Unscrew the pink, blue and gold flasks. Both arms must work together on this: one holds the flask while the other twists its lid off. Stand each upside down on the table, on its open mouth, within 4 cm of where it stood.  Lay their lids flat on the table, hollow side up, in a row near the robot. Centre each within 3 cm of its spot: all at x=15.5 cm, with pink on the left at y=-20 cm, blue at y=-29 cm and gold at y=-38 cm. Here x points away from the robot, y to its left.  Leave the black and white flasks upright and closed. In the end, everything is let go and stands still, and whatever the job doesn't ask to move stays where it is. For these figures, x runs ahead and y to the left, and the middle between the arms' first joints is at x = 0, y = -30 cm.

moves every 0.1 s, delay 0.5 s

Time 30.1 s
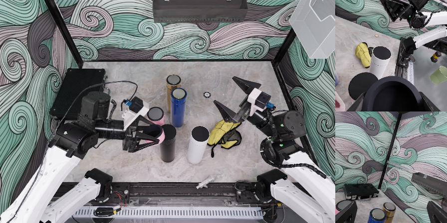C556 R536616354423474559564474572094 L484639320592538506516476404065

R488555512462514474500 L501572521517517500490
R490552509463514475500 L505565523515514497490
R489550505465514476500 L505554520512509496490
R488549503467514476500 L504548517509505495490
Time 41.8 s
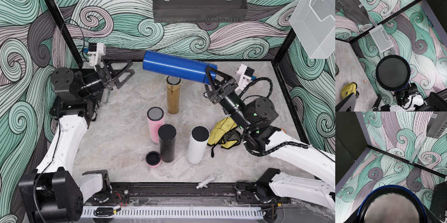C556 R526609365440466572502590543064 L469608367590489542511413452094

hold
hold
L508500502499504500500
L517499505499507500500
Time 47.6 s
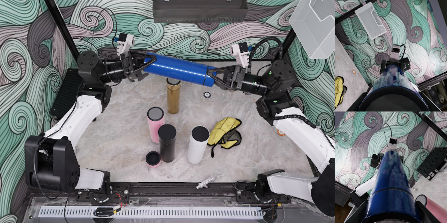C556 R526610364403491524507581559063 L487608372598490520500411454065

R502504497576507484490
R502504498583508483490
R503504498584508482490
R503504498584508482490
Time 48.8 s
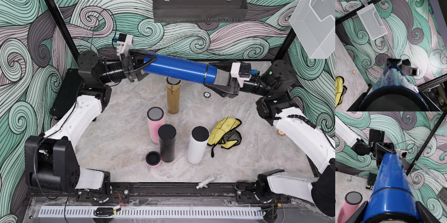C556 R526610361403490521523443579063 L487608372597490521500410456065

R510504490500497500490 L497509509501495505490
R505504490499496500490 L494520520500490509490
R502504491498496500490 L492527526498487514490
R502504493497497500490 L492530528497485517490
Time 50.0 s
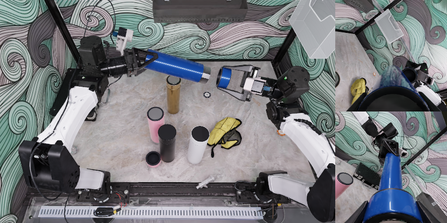C556 R536612359403490521522428566063 L487611379593512535529418450065

L505552491497500546490
L502552491498500546490
L499553495500499546490
L498553498503499545490
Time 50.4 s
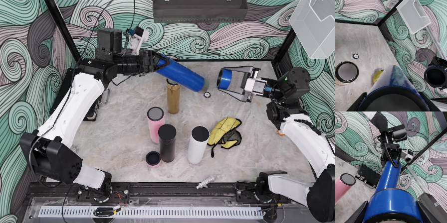C556 R536612358403490520521429567063 L495618378582543537557434451065

L501556504505500540490
L503558509507500535490
L500563510504500526490
L497568507501500518490
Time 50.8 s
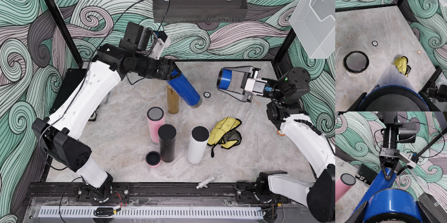C556 R536612358403490520521429567063 L502627375560571536576463447065

L491564503498499513490
L488553501497498510490
L491530502500498506490
L494516503501498504490
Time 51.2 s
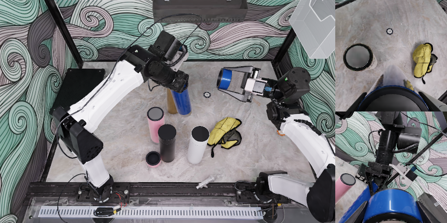C556 R536612358403490520521429567063 L507640374538584540581491441065

L494509503501499503490
L493508502500499504490
L492509500499499504490
L492510499499499504490
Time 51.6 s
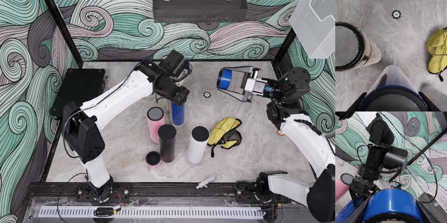C556 R536612358403490520521429567063 L505656373529589536581497441065

L492509499499499504490
L494508498499499503490
L497503499
L498502499
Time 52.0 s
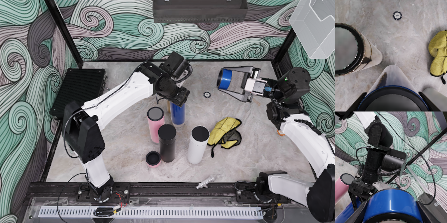C556 R536612358403490520521429567063 L506656374530588538581498441065

hold
hold
hold
hold
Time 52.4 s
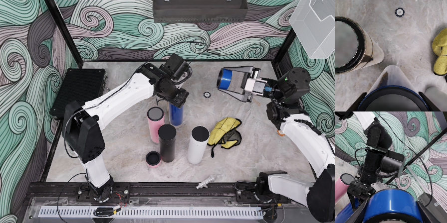C556 R536612358403490520521429567063 L505658374527589538581500442065

R499496503498505504490 L499504499
R497492505496509508490 L499507499
R495488503494513514490 L500510499
R492483500493514519490 L502508501
R492482497492514523490 L503505503
R494482496491515526490 L503504504
R496485495491513526490 L503504504
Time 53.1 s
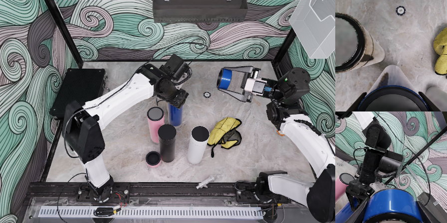C556 R537613359404488524525430567063 L504660373525590537581501442065

R498486494491512525490 L504505504
R501487496492510522490 L504505503500500499518
R502488495493508520490 L504505503500500499518
R503490496495506515490 L497496496498500501515
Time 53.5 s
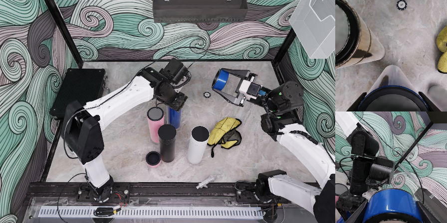C556 R532612357410476536543441569063 L503662373525590537581501442065

R501492495497503512490 L489489486496500504500
R503491497499502508490 L486477481495500503500
R502491497500501506490 L487463479497499501500
R502491497501500505490 L493448476498498491500
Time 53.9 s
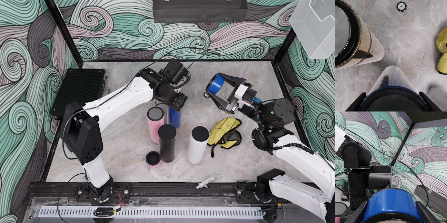C556 R529612354419464546558457569063 L504662373527588538582500442082

R501491496501499504490 L498441473498496482500
R501492496501499504490 L505437468498496471500
R500493496501499503490 L511434466499497462500
R500494496501499503490 L515441467499498456500
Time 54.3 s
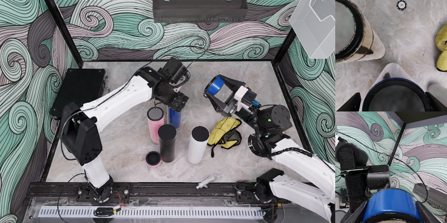C556 R530612354423460550563463568063 L502657371526589537582501442082

R500495497 L519451470499499454500
R501497498 L522461475499501453515
L524462480499502452515
L523462482500503452508
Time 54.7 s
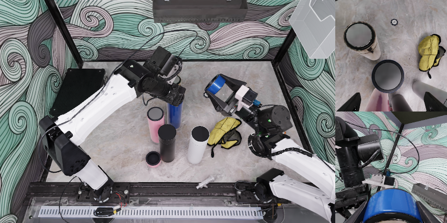C556 R530611354424459550564464568063 L501636364545578543582483446082

L521458483501504452500
L520456485502505453500
L519454486502507454500
L524457491502507459500
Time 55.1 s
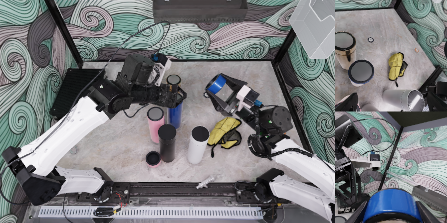C556 R530609353424457549564465568063 L502626353572552546569451447096

L528460495501507463500
L541471504500506474500
L552485513499505485500
L549491516499503493500
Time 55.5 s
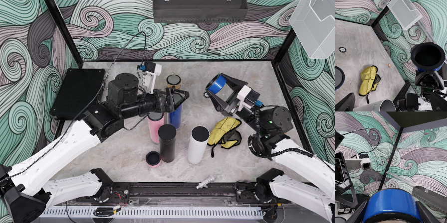C556 R530609353424457549564465568063 L506620349587518546543426448097

L541485516500501494500
L530478511502501494496
L526480509503501495500
L518488506502501497500
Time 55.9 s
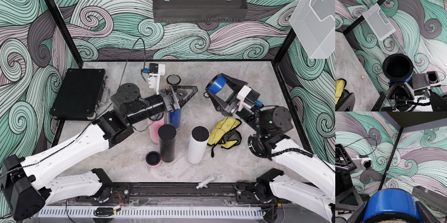C556 R530609353424457549564465568063 L518616349592496540520417448097

L512494504
L506495502
L506494502
L506494502
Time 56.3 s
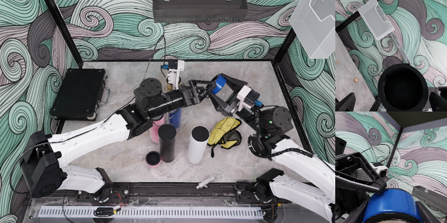C556 R530609353424457549564465568063 L529614353592494539517416448094

L506494501
L505496501
L503499500
hold
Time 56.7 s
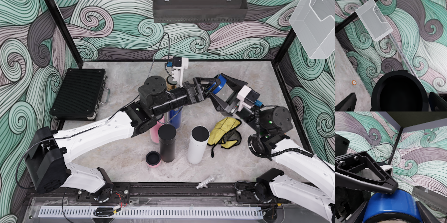C556 R530609353424457549564465568063 L531614354592494539516416448094

hold
hold
hold
hold
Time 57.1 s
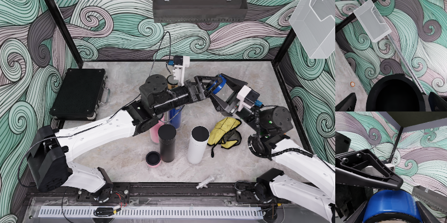C556 R530609353424457549564465568063 L532613354592493538515417447094

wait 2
L500500500500500500460
L500500500500500500460
L500500500500500500473
L500501500499500500485
R500499500501500500525 L500501500499500500485
R500499500501500500525 L500501500499500500485
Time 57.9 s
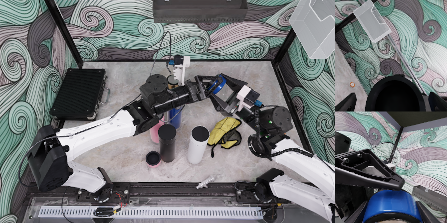C556 R530609353424457549564465568063 L532613354592492538515417447074

R504503495500498500518 L490510509496496506490
R507506489500496499500 L480519517493492511490
R517514482496494500500 L472527507490485520490
R525519477493492502500 L465528494490479525490
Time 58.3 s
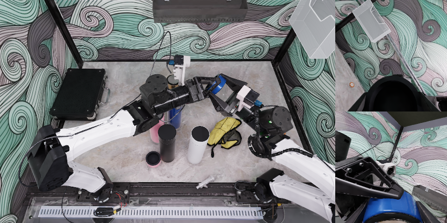C556 R530610353424457549564465568068 L532612354592492538515417447063

R531524479484491505500 L461527472491477530490
R532527484477490508500 L461531458492477533490
R526522492472489511500 L456542453493476537490
R520518499468487513500 L450551454493474539490
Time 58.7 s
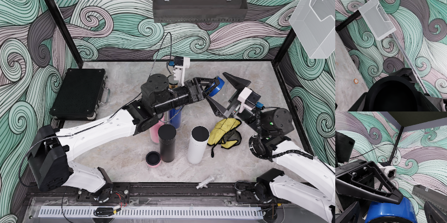C556 R533611351424457548564465569086 L530618357590503543525415454063

R513514506465486514508 L446557455497474539490
R512510508465487515508 L444555456501475537490
R509505509466487516505 L446555463507478534490
R509500510467487516500 L452555470511480532490
